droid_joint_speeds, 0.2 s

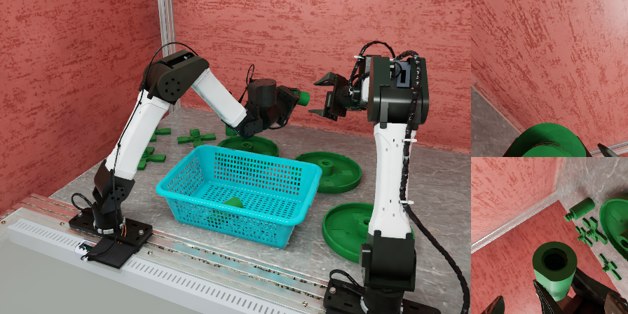R joints 14 122 94 4 -49 99, 529 -47 206, 41 87 -29, -53 -3 -85, 79. L joints -35 124 74 52 -24 -65, 532 23 197, 98 -18 2, -9 -40 91, 40. Camera -559 -265 618, 80 35 -49, 40 -92 -1

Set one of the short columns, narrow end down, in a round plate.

[0.07, 0.11, 0.12, 0.03, 0.06, 0.04, 0.19, 0.00, 0.01, -0.02, 0.04, 0.01, 0.00, 1.00]
